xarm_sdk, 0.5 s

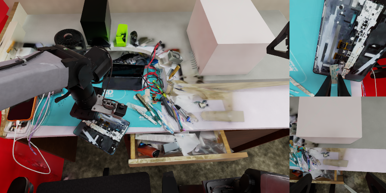R 277 -358 315, 52 -1 -86, -1 -100 0, 92. L 272 125 50, -2 2 -100, -96 29 2, 12. Camera 48 1 556, 48 -9 -87, -10 -99 5
right.set_servo_cartesian([277.4, -358.1, 314.8, 179.7, -31.1, -0.2])
right.set_gripper_position(850)
left.set_servo_cartesian([272.1, 125.0, 50.3, 178.8, 0.6, -106.8])
left.set_gripper_position(111)

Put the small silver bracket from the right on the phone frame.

right.set_servo_cartesian([277.4, -358.1, 315.0, 179.7, -31.2, -0.2])
left.set_servo_cartesian([222.5, 88.5, 47.8, 179.3, 0.7, -114.3])
left.set_gripper_position(0)
